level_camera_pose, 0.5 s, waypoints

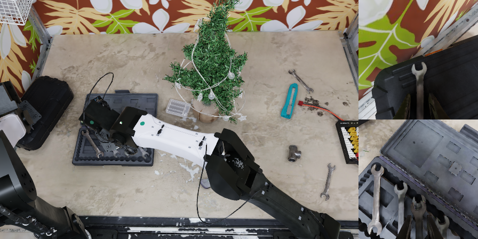R -228 798 425, -31 84 45, 82 0 57, 20. L -516 771 465, -48 74 47, 69 -2 73, 21. Camera 853, -4 86 51, 100 4 0
R443699356469584545582500557020 L371693366452574547569498573021

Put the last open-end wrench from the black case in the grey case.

R443703356469583546583500556000 L372696364454578543569500573000
